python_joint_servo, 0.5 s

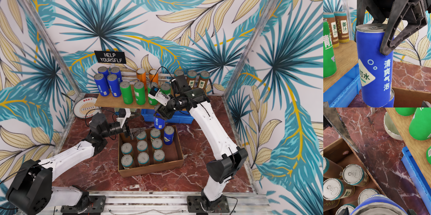R joints 26 100 117 -71 -25 -30, 347 -57 316, 28 60 -75, 90 -44 -2, 56. L joints -24 79 43 36 46 0, 310 30 279, 33 -94 -1, -94 -33 1, 86. Camera -98 -59 896, 63 -2 -78, 0 -100 2
right.servo_j([0.457, 1.753, 2.039, -1.239, -0.428, -0.519])
right.gripper.move(0.056)
left.servo_j([-0.426, 1.382, 0.747, 0.633, 0.800, 0.000])
left.gripper.move(0.086)

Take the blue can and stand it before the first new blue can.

right.servo_j([0.458, 1.742, 2.032, -1.230, -0.424, -0.513])
right.gripper.move(0.044)
left.servo_j([-0.429, 1.382, 0.750, 0.624, 0.794, 0.004])
